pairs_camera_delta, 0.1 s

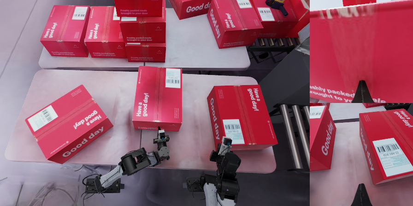R 337 223 959, 15 -51 85, 98 17 -6, 0. L 27 167 1201, -16 -89 42, 99 -12 12, 0. Camera 1248, 1 -42 -91

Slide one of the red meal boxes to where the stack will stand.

R: position x=+0 y=+0 z=+0 | L: position x=+0 y=+0 z=+0
